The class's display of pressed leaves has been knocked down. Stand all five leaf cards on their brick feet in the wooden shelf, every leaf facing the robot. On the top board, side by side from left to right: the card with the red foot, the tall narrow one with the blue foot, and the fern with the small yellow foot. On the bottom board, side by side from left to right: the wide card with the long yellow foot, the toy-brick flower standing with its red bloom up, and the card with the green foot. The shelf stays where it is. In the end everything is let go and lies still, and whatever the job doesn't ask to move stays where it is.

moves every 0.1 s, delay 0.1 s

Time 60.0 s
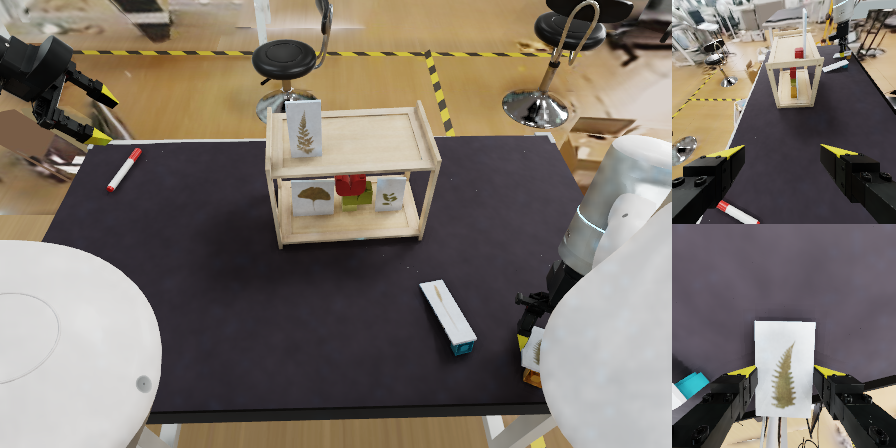C550 R585683328487594469593501463064e600508334 L397620408556581520514514402086e364521279

R500500500500500500460
R500500500500500500460
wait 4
R500496500
R501492500
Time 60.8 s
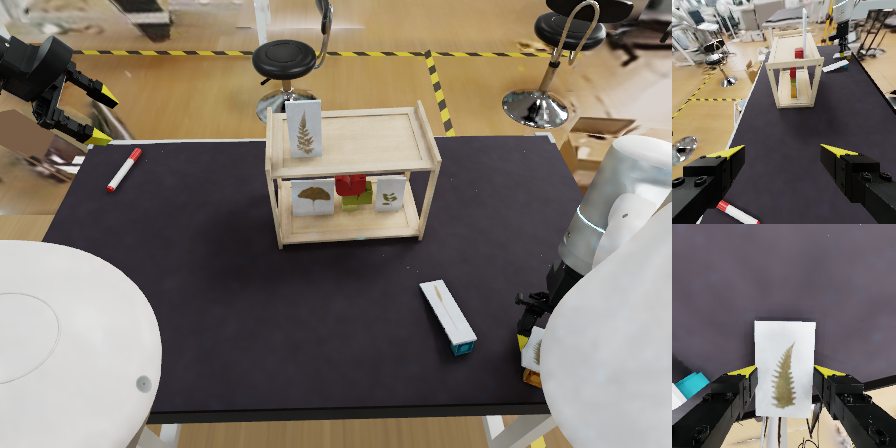C550 R585682327487594469593501463064e599506332 L397620408556581520514514402086e364521279

R500480501
R498469501
R493454515506499500490
R486443527511498501490
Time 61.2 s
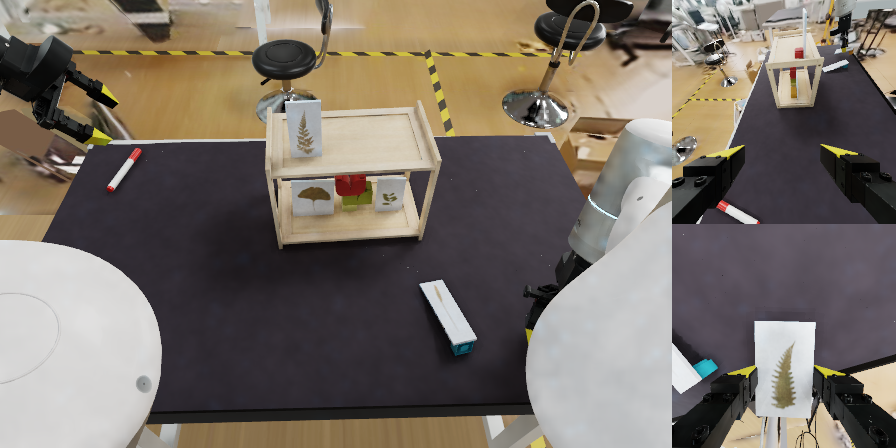C550 R585671328487595471593501463064e594496322 L397620408556581520514514402086e364521279

R479440540515497501490
R475441549519497501490e496465423
R472443552520496501490e505476425
R475443555521496501490
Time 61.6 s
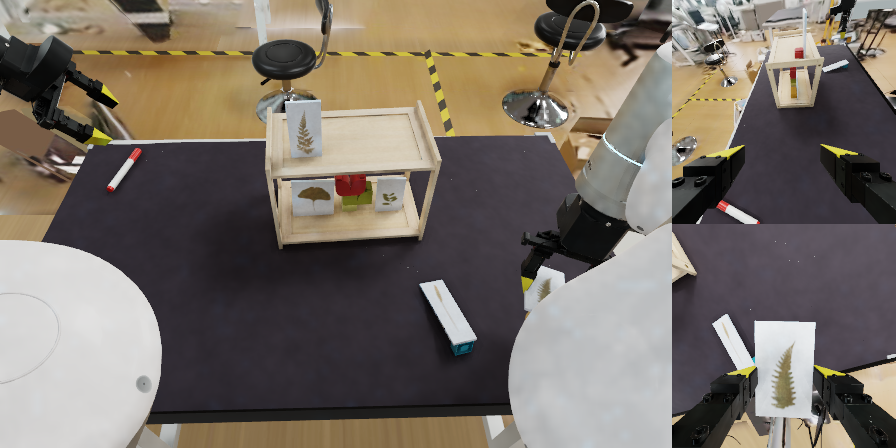C550 R577648345487599492594510468064e589481297 L397620408556581520514514402086e364521279

R475444556521495500490
R473445554521495500490
R471447552521495499490e512501465
R471448551522495499490e515504475
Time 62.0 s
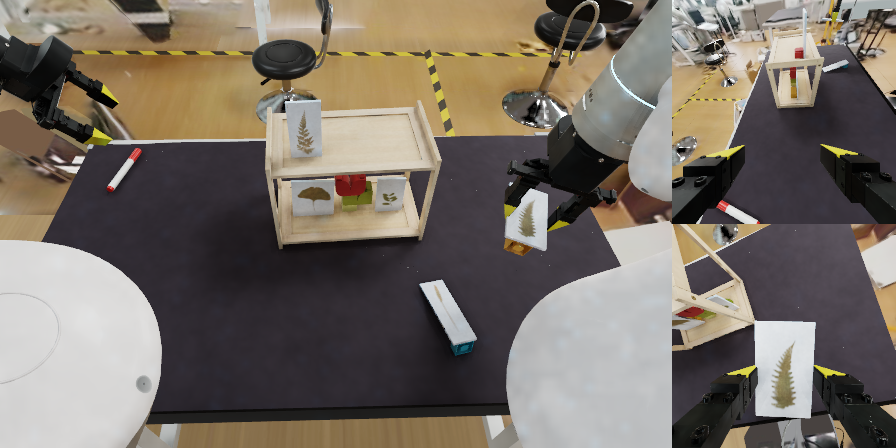C550 R567627366488597520596517477064e590477280 L397620408556581520514514402086e364521279

R471448555525494499490
R470452551525495498490
R463462543525494497490
R460468540526494496490
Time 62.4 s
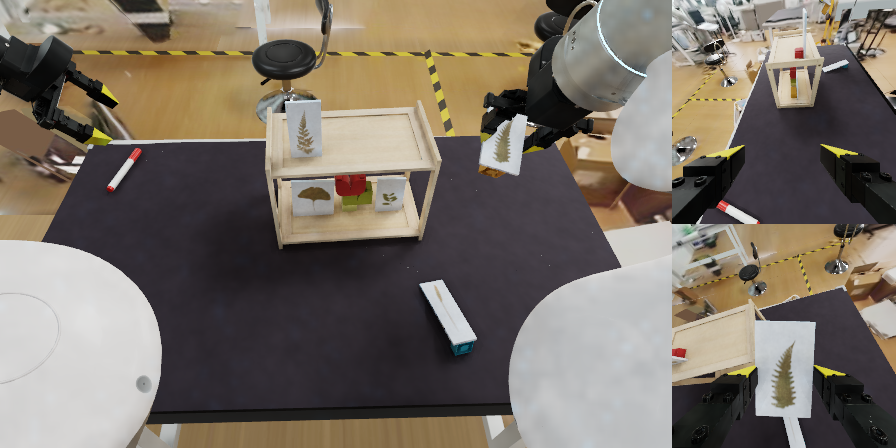C550 R556605390488582556597520491064e589479284 L397620408556581520514514402086e364521279

R460483529524494495490
R463493523523495494490
R465508515522496493490
R456520503520495495490
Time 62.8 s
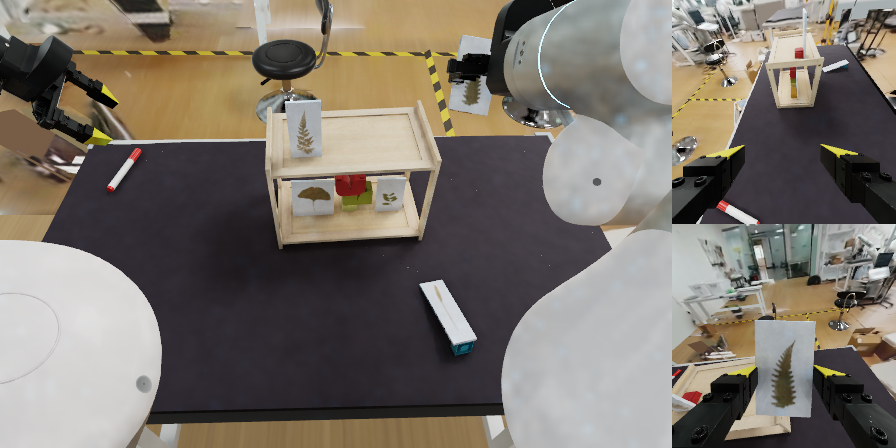C550 R545592404492551586599512502064e575488318 L397620408556581520514514402086e364521279

R452530499519495495490
R457530504521496495490e463605598
R455538505521497495490e460613578
R459540508523498495490
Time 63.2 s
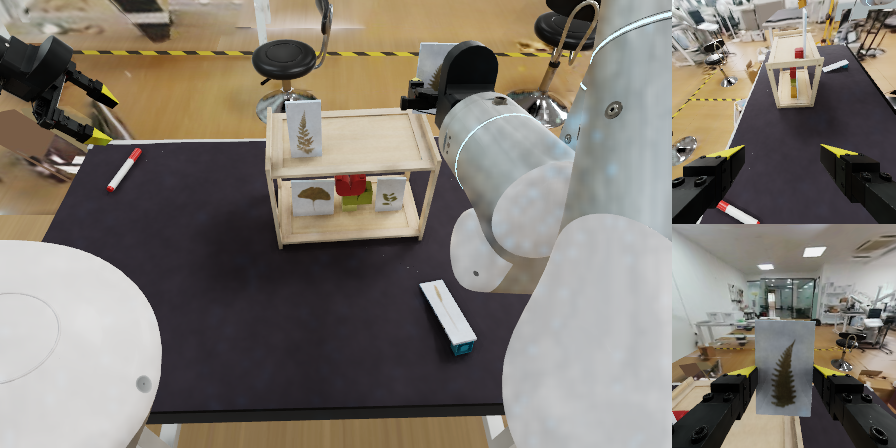C550 R531599405494519598600500506064e562521355 L397620408556581520514514402086e364521279

R468540506515497497490
R482537505507498498490
R493518502503500499490e497528507
R497507501e504512503
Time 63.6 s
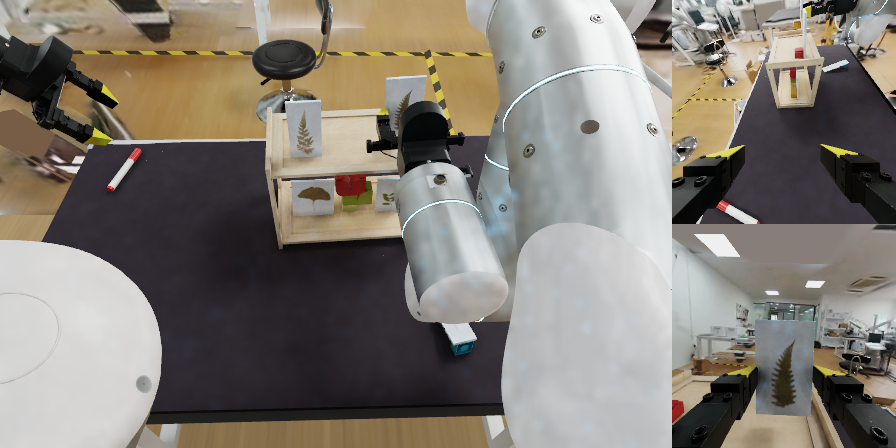C550 R522611406492505600600495508064e551546367 L397620408556581520514514402086e364521279

hold
hold
hold
hold
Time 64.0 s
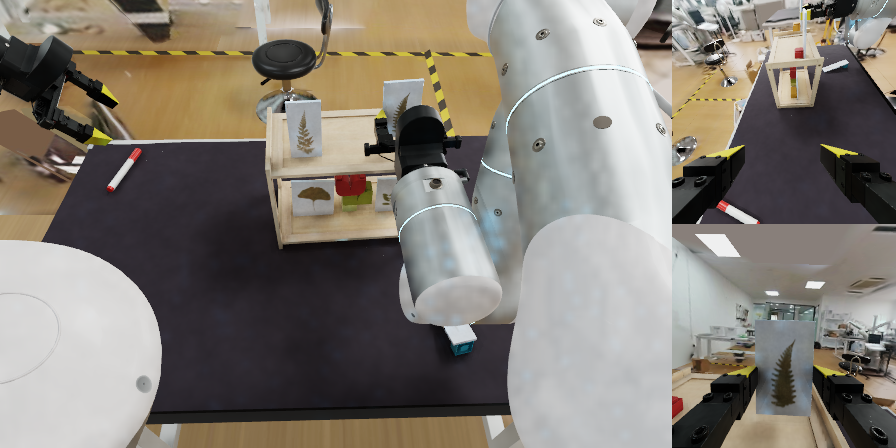C550 R522611407492505600600496508064e552549368 L397620408556581520514514402086e364521279

R499504500
R499508500
R500513500
R500517500500499500490
R500515500e500516502
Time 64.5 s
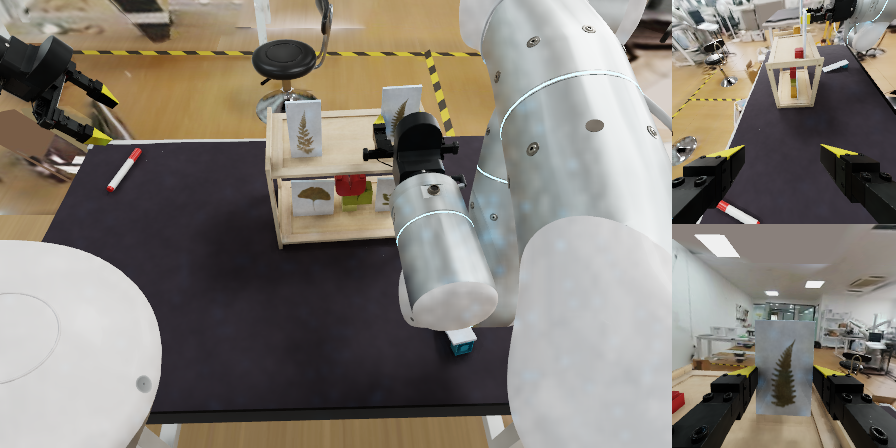C550 R522616407492505600600497508064e551552368 L397620408556581520514514402086e364521279

R501512500e502514502
R502508500
R503506500
R501503500500500500518
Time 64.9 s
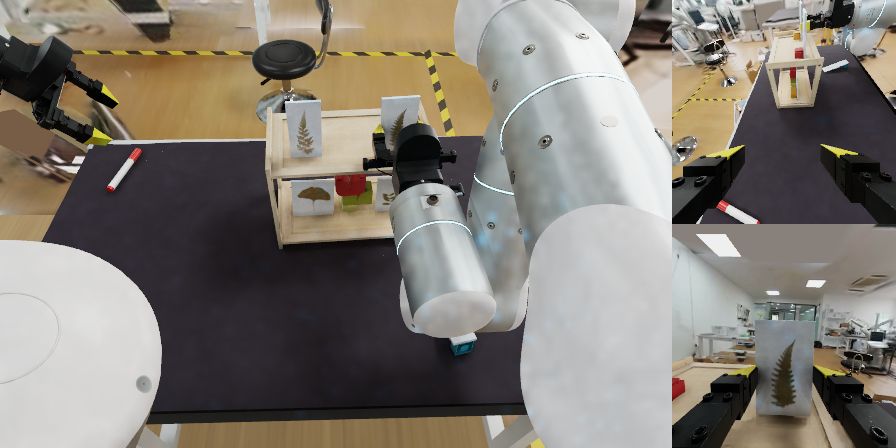C550 R522619406491505600600496509064e550556369 L397620408556581520514514402086e364521279

R500502500500500500518
R500501500500501500514
hold
hold
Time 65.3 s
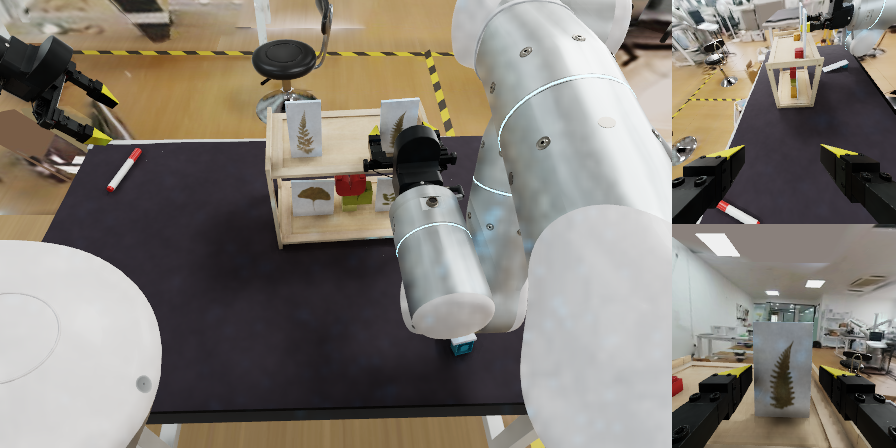C550 R522620406492505600600496508080e550556369 L397620408556581520514514402086e364521279

hold
hold
R500500497 L504498489502505504484
R501499494 L508496479504511508484
R502500484 L523493464507519512491
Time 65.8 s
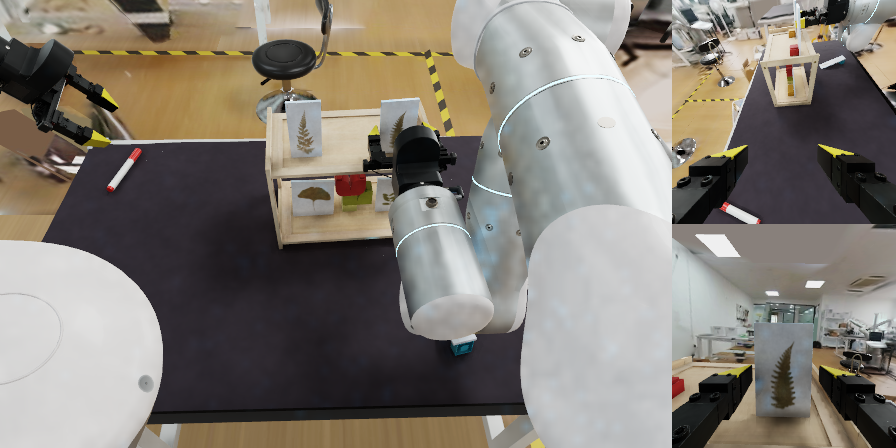C550 R522619405492504600600497508080e550557369 L397620403552583517506517402072e365518276

R503500475 L536493453509525515500
R514496471493498500500 L553497448507527515500
R525490471488497501500 L562501449505528514500
R541480490484497501507 L571507454503526512500
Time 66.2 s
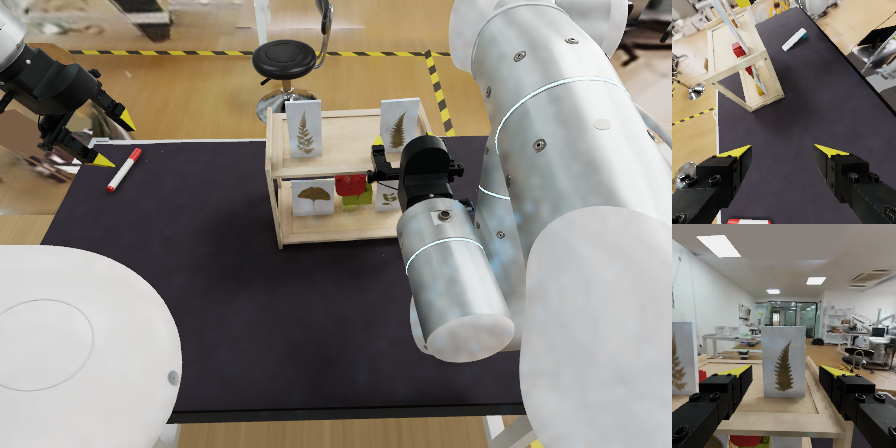C550 R526616395488511599599501512080e556550366 L413620385537592510464524410071e371509268

R546475509481496502507e586416468 L574510458502524511500
R551467518484498502500e600408448 L577514461501522509500
R552468519486500504500 L579517465500520507500
R548470520489499502500 L580521468499519506500
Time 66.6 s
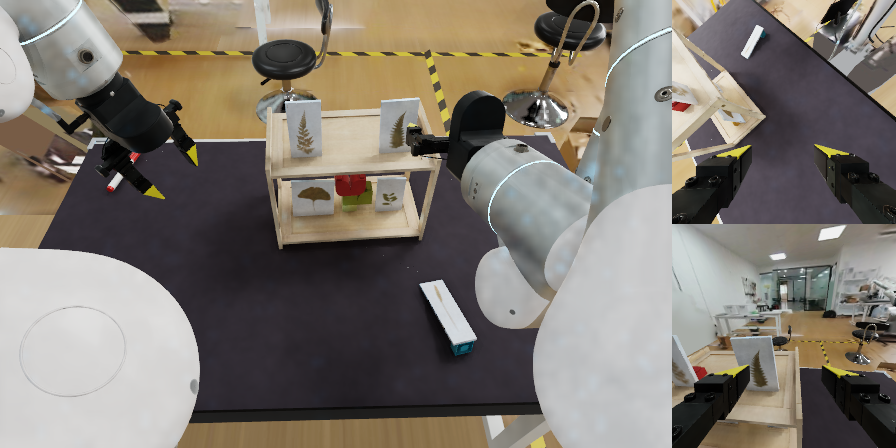C550 R539611399478539589597510520086e584522349 L440625371525597505437520425071e378501274

R546470522490499503500 L580522471499518506500
R545473524490499503500e577457388 L581523473499517505500
R547473526491499503500e585488380 L581524474498516505500
R548475528490499505500 L580526476498515505500
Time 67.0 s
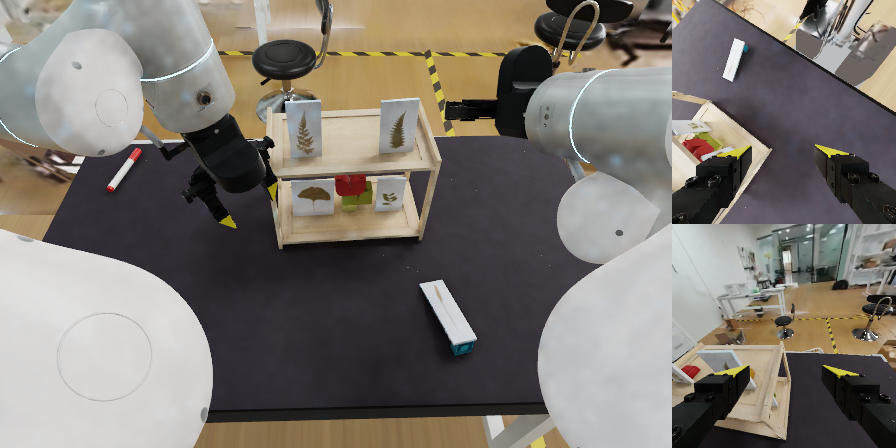C550 R552609404470558575595519524086e614507311 L470633362517598500422514439071e390497297

R554476533489499506500 L579526478499514504500
R559478537487498508500 L579527478498514503500
R561482538484497508500 L579527479498514503500
R562489539482496508500 L579528482499514503500e550532571
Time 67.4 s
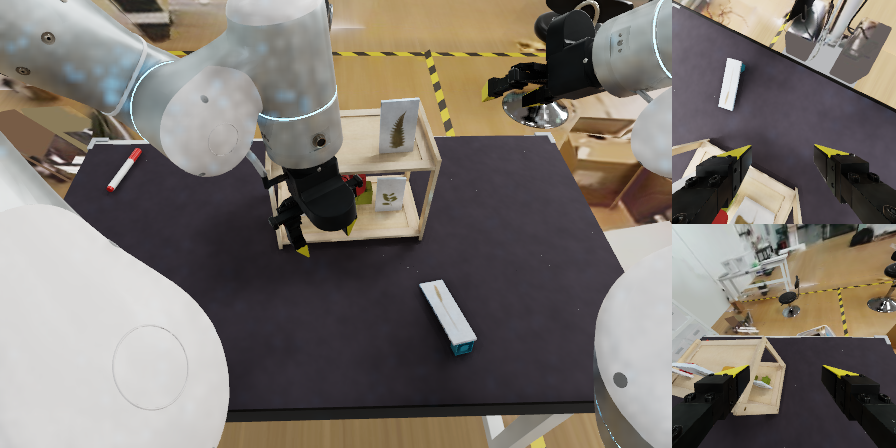C550 R571608414459573554591534524086e638521281 L500644355511599496413508451071e409499325

R562497539481495507500 L580528483499514503500e546543567
R561504539482495506500 L583527485498514501500
R559508538483496505500e491498550 L582529486499513501500
R548508532487498504500e490499545 L575533485499511501500e548562551
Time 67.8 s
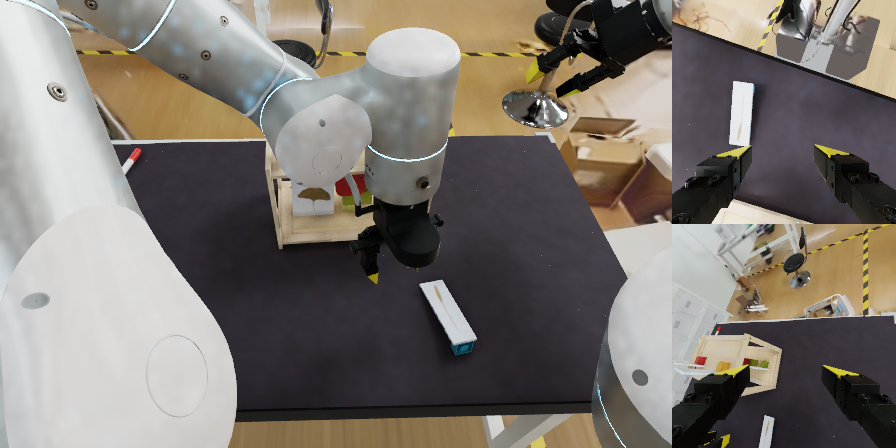C550 R590610425444579525583551521086e639525287 L528657348504600493406501466071e429515349

R540510524490499501500 L571534485498510501500e540572545
R523507513495500500500 L553528490498506499500
R512502508 L534523495499503498500
R503501501 L512514499e505523508
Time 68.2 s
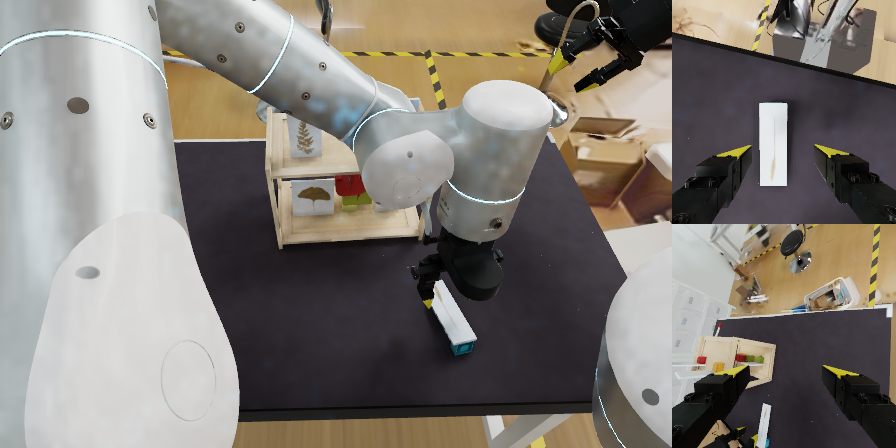C550 R599612431444581518582554518086e637525298 L547669344502600491403500476071e442533362

R501502499 L505506499e498513504
R501502499 L503501499
hold
L500501498
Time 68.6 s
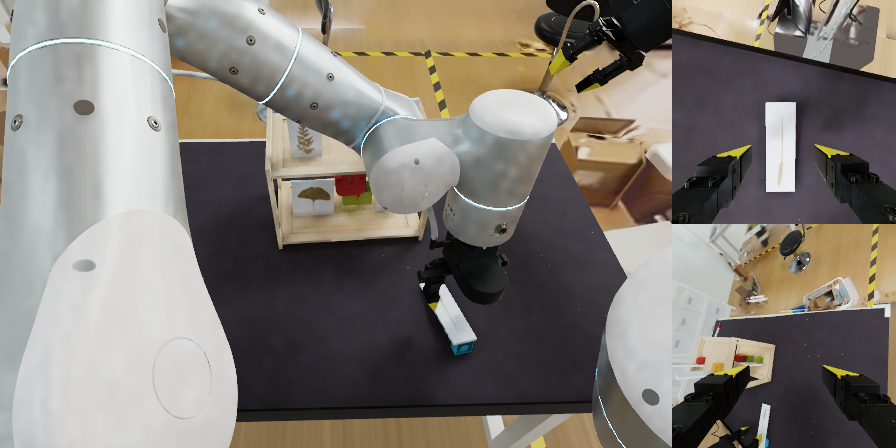C550 R600613431444581518583554517086e637525298 L548670344502600491403500476071e443538363

hold
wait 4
L500506499
L501512499
L501521499
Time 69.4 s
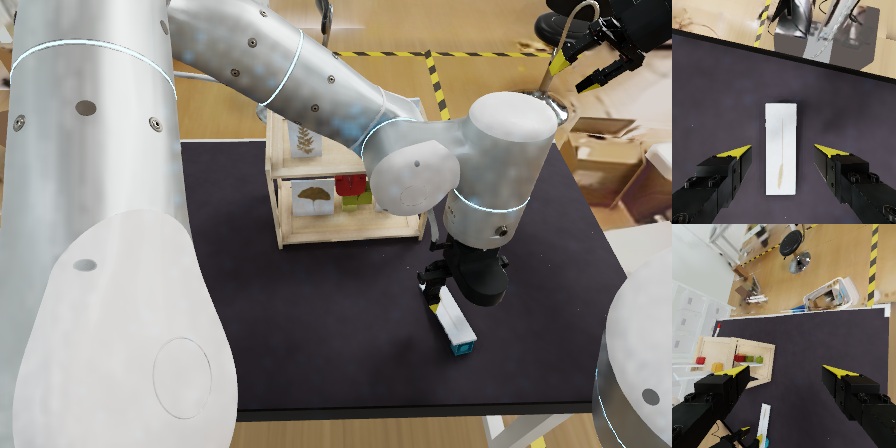C550 R600613431444581518583554517086e637525298 L549672344502600491403500476071e443540364

L500526499e501526507
L499523499e498526506
L499519498
L497514500
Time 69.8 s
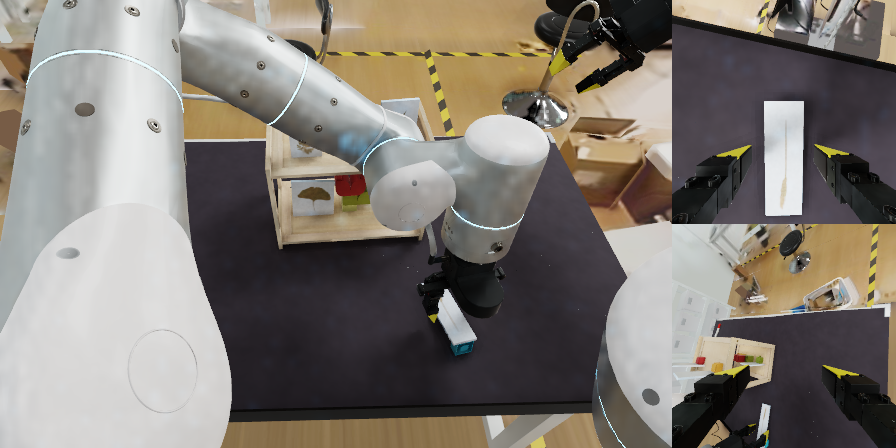C550 R600613431444581518583554517086e637525298 L549680343502600491403500476071e444546366

L499507501
L500502501500501500460
L500501501500501500460e496505501
L500501500500500500460e496505501
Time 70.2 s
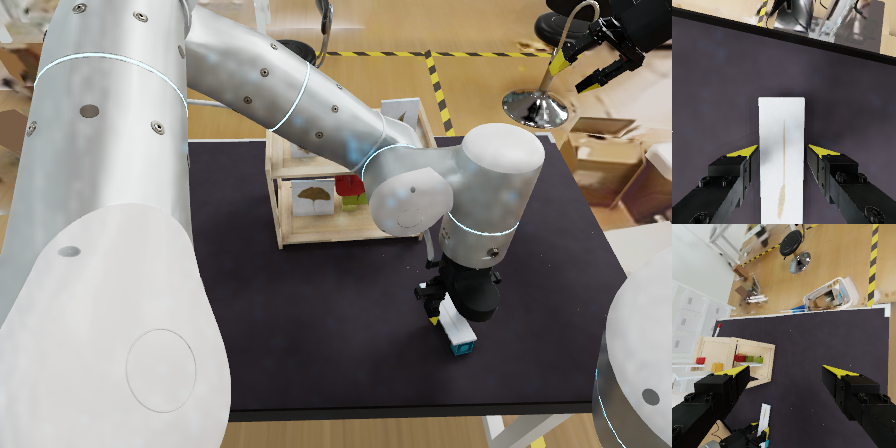C550 R600613431444581518583554517086e637525298 L549681343502600491403500477045e445548366

L499502500500500500460
L498502501500500500460
L499501501500500500460
hold
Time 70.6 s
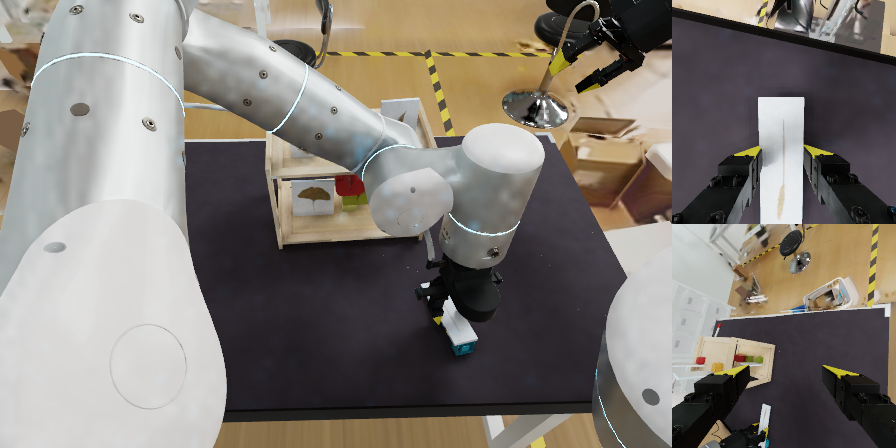C550 R600613431444581518583554517086e637525298 L549682343502600491403500477045e444549366

hold
hold
hold
hold
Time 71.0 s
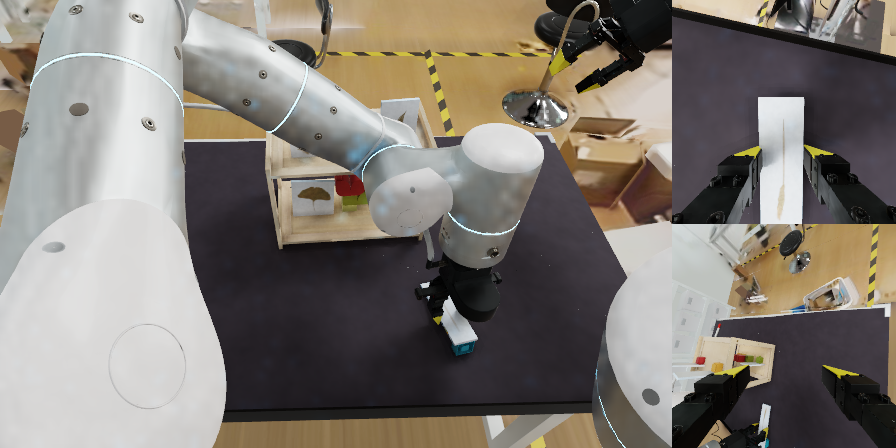C550 R600613431444581518583554517086e637525298 L549682343502600491403500477045e444549366

L500497500
L500493499
L501481499
L502469500
L500449505503501500490
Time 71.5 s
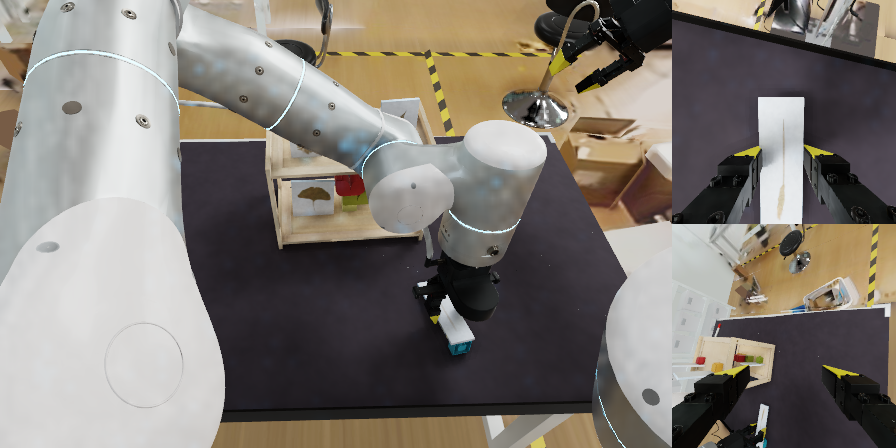C550 R600613431444581518583554517086e637525298 L547677343500600490403498477045e441546365

L494436509506503502490
L488428515512505503490
L481428519516507505490
L478429521518508506490e471475485
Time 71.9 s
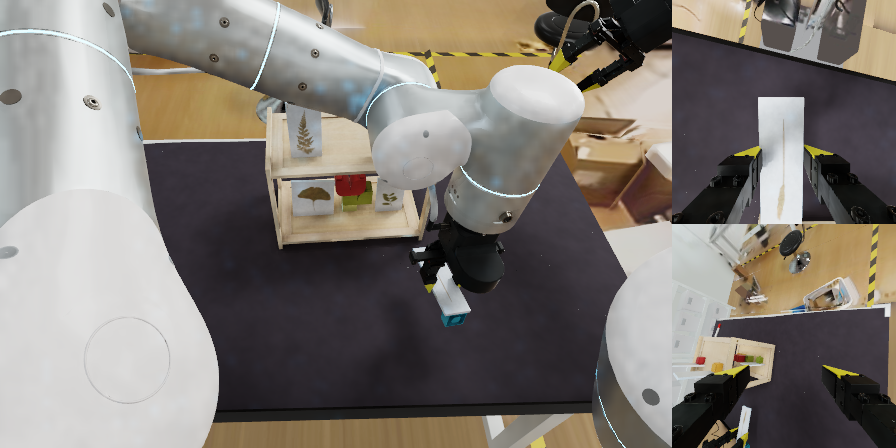C550 R600613431444581518583554517086e637525298 L538654349490599505402491482045e431536361

L478431523519508507490e475477485
L477435525520508507490
L477439528522508506490
L476445531524508506490
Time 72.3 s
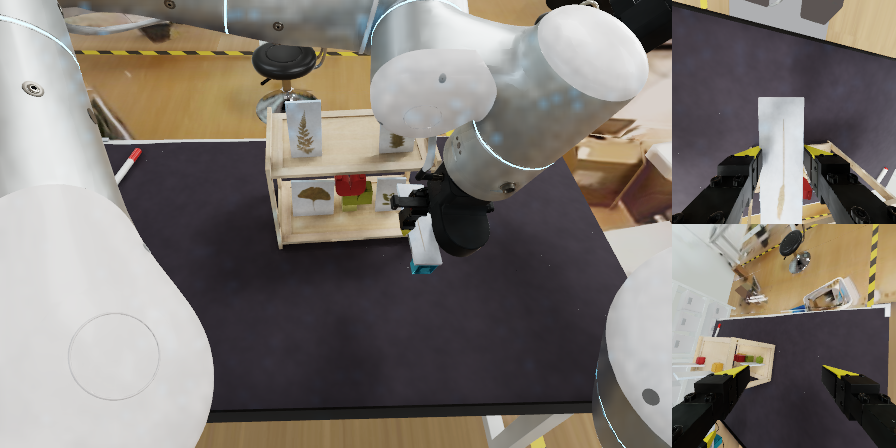C550 R600613431444581518583554517086e637525298 L526630361479592534402481488045e423526355

L475450534525507506490
L475455535527506505490
L475458535528506505490
L477463534528506503490
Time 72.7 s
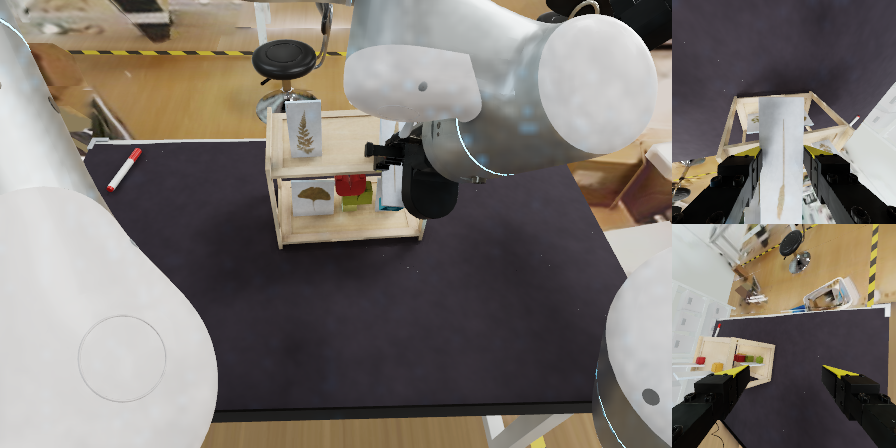C550 R600613431444581518583554517086e637525298 L515612377475570567403477488045e417515346

L479466534529506502490
L479473532530505500490
L481480530530505499490
L482492527529506498490
